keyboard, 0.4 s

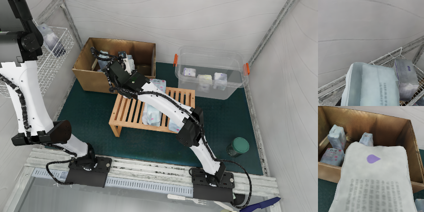R -133 591 547, -11 51 85, 99 -2 13, 55. L -460 336 489, -74 29 61, 64 0 77, 45. Camera 879, 2 85 53, 100 -3 0

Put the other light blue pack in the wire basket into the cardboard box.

R> d25 r17 w9 i4 q1 j1 x10 L> x11
